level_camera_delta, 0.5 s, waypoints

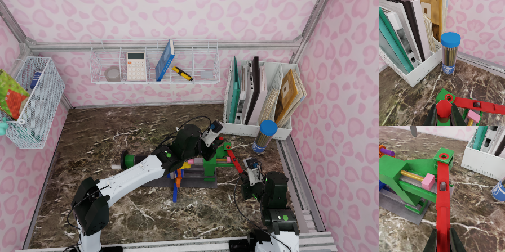R 205 804 334, -32 54 78, 93 1 37, 16. L 116 719 437, 79 38 48, 52 2 -86, 15. Camera 979, 0 82 57, 100 0 0

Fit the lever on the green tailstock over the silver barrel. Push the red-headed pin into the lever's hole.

R500500500500500500484 L532509509499500499485
